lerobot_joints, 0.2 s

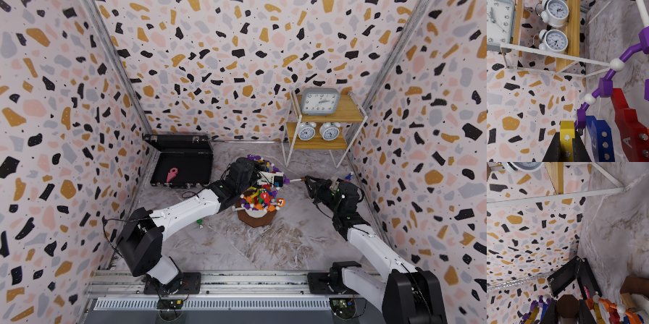R joints 3 60 26 19 -22 90, 340 -219 199, 87 42 -25, -26 -4 -96, 16. L joints -46 90 66 5 -8 71, 357 -34 270, 75 -59 -30, -40 -5 -92, 11. Camera -129 62 879, 64 -2 -77, 0 -100 2
{"right_j1.pos": 3.5, "right_j2.pos": 60.4, "right_j3.pos": 26.1, "right_j4.pos": 18.8, "right_j5.pos": -21.9, "right_j6.pos": 90.3, "right_grip.pos": 17, "left_j1.pos": -46.2, "left_j2.pos": 89.6, "left_j3.pos": 66.0, "left_j4.pos": 5.4, "left_j5.pos": -7.8, "left_j6.pos": 71.4, "left_grip.pos": 12}

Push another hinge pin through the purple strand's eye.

{"right_j1.pos": 3.3, "right_j2.pos": 60.6, "right_j3.pos": 26.8, "right_j4.pos": 19.0, "right_j5.pos": -22.6, "right_j6.pos": 90.2, "right_grip.pos": 14, "left_j1.pos": -46.2, "left_j2.pos": 89.4, "left_j3.pos": 65.9, "left_j4.pos": 5.8, "left_j5.pos": -7.8, "left_j6.pos": 71.4, "left_grip.pos": 0}
